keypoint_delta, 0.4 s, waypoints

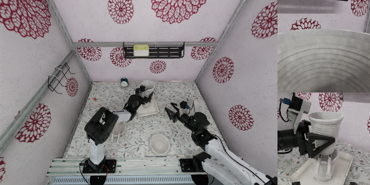R 195 563 348, -62 7 78, 78 0 62, 56. L 66 595 514, 56 -4 82, 83 0 -57, 84. Camera 800, 0 77 64, 100 0 0

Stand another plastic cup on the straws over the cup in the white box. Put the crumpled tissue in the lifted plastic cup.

R500499500497501497503501503 L501506501496502504502499497
